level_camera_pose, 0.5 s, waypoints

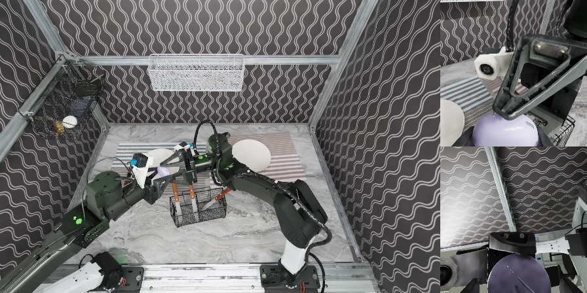R -165 584 362, -95 -1 -30, 4 98 -17, 67. L -175 588 357, 59 30 75, 80 -12 -59, 49. Camera 888, 0 78 62, 100 0 0
R459646340405499470504598483067 L456647339559530575580488441049

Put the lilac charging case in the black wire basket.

R474646344404500472507597477057 L452644335560528575580489441044
